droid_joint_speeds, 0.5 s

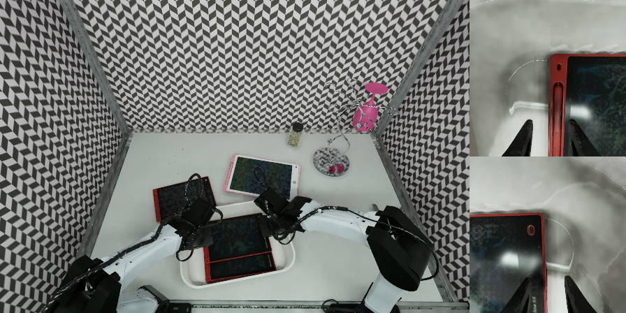R joints 48 101 62 -34 5 38, 258 -39 33, 26 16 -95, 17 -98 -12, 33. L joints -32 72 37 -37 -7 -43, 218 189 41, 30 -6 -95, 19 -98 12, 34. Camera -120 75 882, 63 0 -77, 1 -100 0

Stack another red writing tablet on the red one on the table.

[0.07, 0.08, 0.04, 0.06, 0.01, 0.06, 0.64, -0.10, 0.11, 0.01, 0.12, -0.01, -0.09, 0.64]
